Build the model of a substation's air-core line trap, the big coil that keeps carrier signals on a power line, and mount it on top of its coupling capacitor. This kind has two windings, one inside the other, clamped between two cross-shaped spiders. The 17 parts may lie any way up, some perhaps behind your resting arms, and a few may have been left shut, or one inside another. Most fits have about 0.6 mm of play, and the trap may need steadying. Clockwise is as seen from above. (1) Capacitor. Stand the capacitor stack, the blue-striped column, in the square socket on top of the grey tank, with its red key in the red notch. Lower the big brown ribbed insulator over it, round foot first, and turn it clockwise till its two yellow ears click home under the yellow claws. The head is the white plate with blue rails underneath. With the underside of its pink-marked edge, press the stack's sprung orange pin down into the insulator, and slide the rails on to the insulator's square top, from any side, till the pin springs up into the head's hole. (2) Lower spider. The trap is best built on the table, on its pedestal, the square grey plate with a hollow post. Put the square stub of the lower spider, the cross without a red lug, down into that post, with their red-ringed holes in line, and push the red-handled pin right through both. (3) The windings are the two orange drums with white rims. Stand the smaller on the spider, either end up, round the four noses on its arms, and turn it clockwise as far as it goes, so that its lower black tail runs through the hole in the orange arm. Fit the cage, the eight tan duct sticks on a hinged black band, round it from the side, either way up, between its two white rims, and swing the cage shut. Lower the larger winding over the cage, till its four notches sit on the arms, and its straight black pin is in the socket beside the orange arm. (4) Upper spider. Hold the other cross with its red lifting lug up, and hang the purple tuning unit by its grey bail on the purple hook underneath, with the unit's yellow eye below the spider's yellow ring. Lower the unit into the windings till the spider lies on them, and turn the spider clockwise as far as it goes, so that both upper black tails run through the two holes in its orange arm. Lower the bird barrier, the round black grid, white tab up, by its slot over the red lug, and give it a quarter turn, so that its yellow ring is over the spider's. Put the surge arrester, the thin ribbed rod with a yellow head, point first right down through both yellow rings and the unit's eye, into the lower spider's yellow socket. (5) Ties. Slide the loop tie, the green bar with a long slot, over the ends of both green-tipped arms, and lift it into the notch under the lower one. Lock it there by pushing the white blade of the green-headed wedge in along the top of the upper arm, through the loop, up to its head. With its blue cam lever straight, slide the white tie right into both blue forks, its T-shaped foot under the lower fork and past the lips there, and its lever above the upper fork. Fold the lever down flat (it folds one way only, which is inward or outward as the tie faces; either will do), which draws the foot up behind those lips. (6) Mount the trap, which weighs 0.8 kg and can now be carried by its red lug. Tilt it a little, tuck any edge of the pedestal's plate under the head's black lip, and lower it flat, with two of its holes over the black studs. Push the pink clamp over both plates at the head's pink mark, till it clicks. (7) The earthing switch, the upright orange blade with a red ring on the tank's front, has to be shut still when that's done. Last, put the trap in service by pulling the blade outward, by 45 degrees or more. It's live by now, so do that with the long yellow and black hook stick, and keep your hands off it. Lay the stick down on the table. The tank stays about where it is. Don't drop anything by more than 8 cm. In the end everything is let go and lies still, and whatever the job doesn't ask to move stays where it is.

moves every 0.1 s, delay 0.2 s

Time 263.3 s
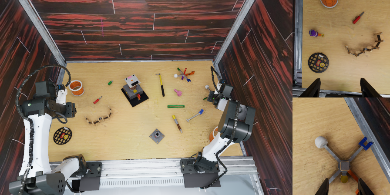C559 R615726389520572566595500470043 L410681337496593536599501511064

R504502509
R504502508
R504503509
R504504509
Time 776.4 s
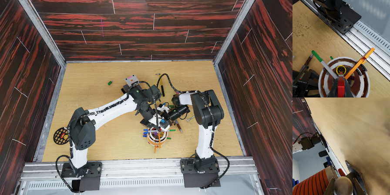C559 R519727335420542457550586492026 L521696319552573456432505427008

R499501497503493499490 L499509494496507502493
R499501497503493500490 L499509493496506502493
R499501497504494500490 L500509493496505502493
R499501497504494500490 L500509494496505502493
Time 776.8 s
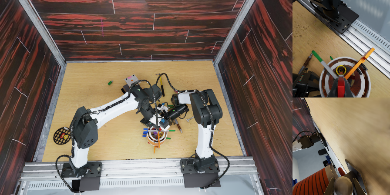C559 R519726335421542455550586493026 L520696319550574454429504430008

R499501497504494500490 L500509494496504502493
R499502498504494500490 L501509494496504502493
R499502498504495500490 L501509494496504502493
R500502498504495500490 L501509494496503502493
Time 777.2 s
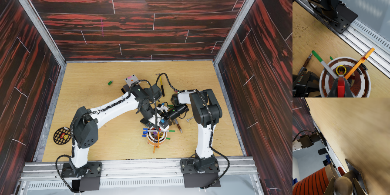C559 R519726335422542454550586493026 L520696319549574454428504430008

R500502498504495499490 L501509494496503502493
R500502498504495499490 L501509494496503502493
R500502498504495500490 L501509494496503502493
R500502498504495500490 L501509494496504502493
R500502498504495499490 L501509494496503502493
R500502498504495499490 L500509495497503501493
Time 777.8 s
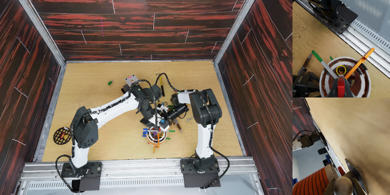C559 R519726335422542454550586493026 L520696319549574453428504431008

R500502498504495499490 L500509494497503501493
R500502498504495499490 L500509495497502501493
R500502498504495499490 L500509494497502502493
R500502498504495499490 L500509494497502502493
R500502498504496499490 L500509495497502502493
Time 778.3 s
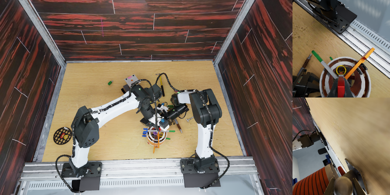C559 R519726335422542454550586493026 L520696319549573452428503431008

R501503498502497499490 L500509495498502502493
R502503499 L500509496498501503493
R502503499 L500509497498500503493
R502504500 L501509497498500503493
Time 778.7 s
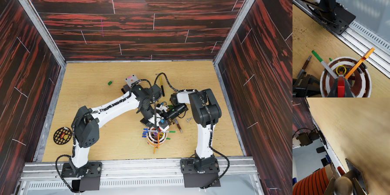C559 R518726334423542452550587496026 L520696318549573451426504433008

R502504500 L501509497498500503493
R502504500 L501509497498500503493
R502504500 L500509497498499504493
R502504500 L501510497498499504493
R502504500 L501509497498499504493
R502504500 L501509497498499504493
R502503500 L501509497498499504493
R502503500 L500504499499499502493
R502503500 L499498500500498500493
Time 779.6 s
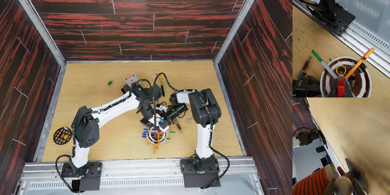C559 R518726334423542452550587497026 L520696318549572451426504433008

R502503500 L499498501
R502503500 L499498501500497500493
R502503500 L499497501500496500493
R502503500 L499497501500495500493
R502503500 L500496500500495500493
R502503500 L500496499500495500493
R501503500 L500496499500495500493
R501503500 L500496499501494500493
R501503500 L500496499501494501493
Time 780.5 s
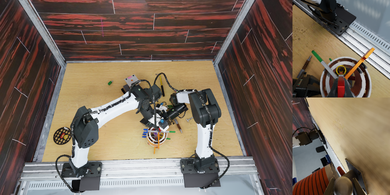C559 R518726334423542452550587497026 L520696318550572452427504432008

R501503500 L499496499501494501493
R501503500 L499496499501494501493
R501503500 L499496499501494501493
R501503500 L499496499501494501493
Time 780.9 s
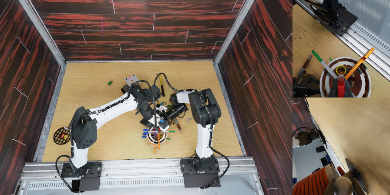C559 R518726334423542452550587497026 L520696318551572453429504429008

R501502501 L499496499501494501493
R501502501 L499496498501494501493
R501502501 L499496499501493501493
R501502500 L499496499502493501493
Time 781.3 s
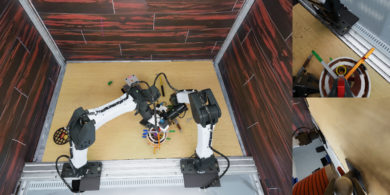C559 R518726334423542452550587497026 L520696318553571454432504427008

R501502500 L499496499502494501493
R500502500 L499497499502494501493
R500502500 L499497499502494501493
R500502500 L499497499502494502493
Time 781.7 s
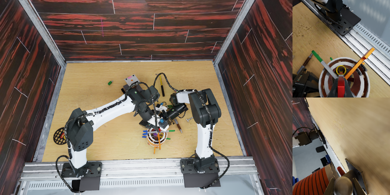C559 R518726334423542452550587497026 L520696318554571456434503425008

R501502501 L499496499502493502493
R501502501 L498496499502493502493
R501502500 L498496499502494501493
L498496499502494501493
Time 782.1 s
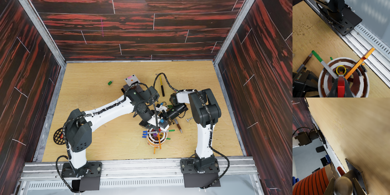C559 R518726334423542452550587497026 L520696317556572458437503422008

L498496499502494501493
L498496499502493501493
R500502500 L498496499502493501493
L499495500502493501493
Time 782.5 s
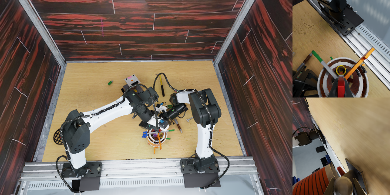C559 R518726334423542452550587497026 L520696317557571459439503420008

L499495500502494501493
R501502500 L499493502503494500493
R501502501 L499493502504494500493
L499493502504494500493
